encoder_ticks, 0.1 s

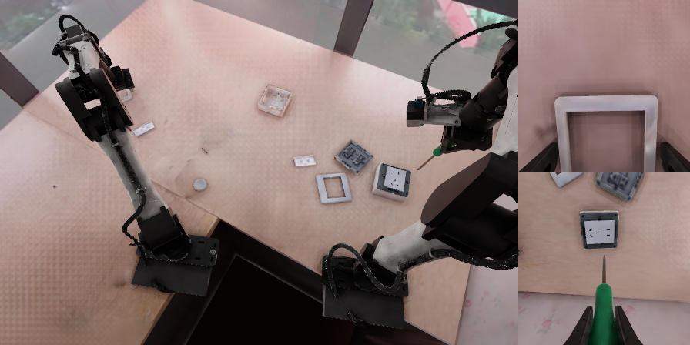R joints -23 92 96 -91 0 -100, 258 -339 227, 4 -3 -100, 98 -21 4, 21. L joints 37 152 138 -57 2 7, 469 576 14, 28 15 -95, 50 -87 1, 93. Camera -114 6 733, 44 7 -90, 15 -99 0
1789,3093,3139,1008,2053,905,21,2470,3783,3614,1402,2076,2126,93

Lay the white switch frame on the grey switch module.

1789,3093,3139,1008,2053,905,0,2471,3789,3623,1409,2080,2124,94
